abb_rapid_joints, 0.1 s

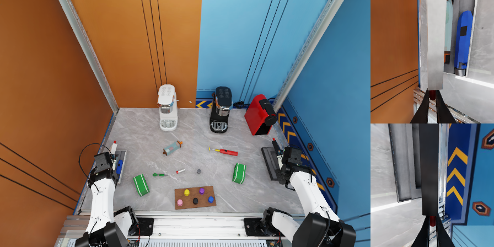R joints -18 61 36 -40 24 -27, 201 -445 92, 24 -50 -83, 0 -85 52, 11. L joints 25 54 33 -41 -21 32, 175 457 90, 23 51 -83, 3 -86 -52, 12. Camera -123 59 877, 64 1 -76, 1 -100 0
T_ROB_R: MoveAbsJ [-18.3,60.9,36.4,-40.2,23.6,-27.5], vmax, fine, tool0;
T_ROB_R: g_MoveTo 11.0;
T_ROB_L: MoveAbsJ [24.8,54.1,32.8,-40.9,-21.3,31.8], vmax, fine, tool0;
T_ROB_L: g_MoveTo 11.6;

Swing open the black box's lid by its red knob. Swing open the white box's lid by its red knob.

T_ROB_R: MoveAbsJ [-18.8,59.9,37.0,-39.3,26.3,-28.2], vmax, fine, tool0;
T_ROB_R: g_MoveTo 0.0;
T_ROB_L: MoveAbsJ [24.7,53.7,34.2,-40.7,-24.4,32.4], vmax, fine, tool0;
T_ROB_L: g_MoveTo 0.0;
